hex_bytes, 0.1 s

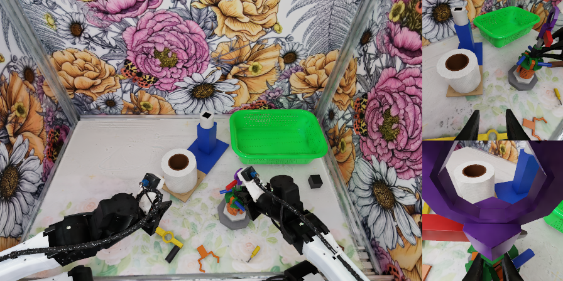R 94 708 394, -59 50 64, 74 0 68, 22. L -128 644 331, 54 49 69, 80 -2 -61, 30. Camera 876, 0 76 65, 100 0 0

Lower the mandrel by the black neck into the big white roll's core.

8438037C88037DB80CFFF800800800800800800AA4
